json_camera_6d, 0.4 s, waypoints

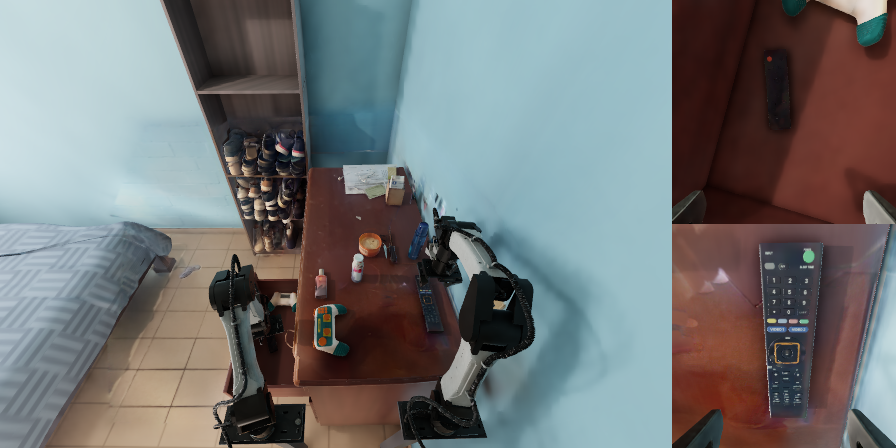R 315 192 825, 0 71 71, 100 1 -2, 75. L -281 428 1034, -10 46 88, 95 -22 23, 94. Camera 839, 0 -70 -72
{"right": {"position": [0.315, 0.192, 0.825], "rotation": [0.016, -0.708, 0.706, 1.000, 0.008, -0.015], "gripper": 0.075}, "left": {"position": [-0.281, 0.428, 1.034], "rotation": [-0.302, -0.857, 0.419, 0.948, -0.224, 0.226], "gripper": 0.094}}

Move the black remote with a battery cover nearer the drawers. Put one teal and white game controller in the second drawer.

{"right": {"position": [0.320, 0.217, 0.835], "rotation": [0.018, -0.659, 0.752, 1.000, 0.011, -0.014], "gripper": 0.074}, "left": {"position": [-0.261, 0.395, 0.975], "rotation": [-0.261, -0.852, 0.454, 0.963, -0.199, 0.179], "gripper": 0.094}}
